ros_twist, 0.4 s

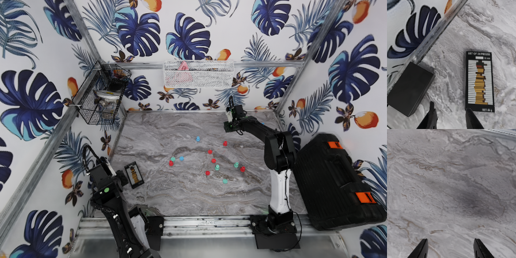R 539 -167 82, 56 14 -82, 24 -97 0, 47. L 175 426 157, 53 36 -77, 56 -83 0, 33. Camera -117 61 884, 63 0 -78, -1 -100 -1

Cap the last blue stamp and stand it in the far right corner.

right_twist: {linear: {x: -0.072, y: 0.268, z: -0.013}, angular: {x: 0.00, y: 0.00, z: 0.47}}
right_gripper: {position: 0.048}
left_twist: {linear: {x: 0.000, y: 0.000, z: 0.000}, angular: {x: 0.00, y: 0.00, z: 0.00}}
left_gripper: {position: 0.033}
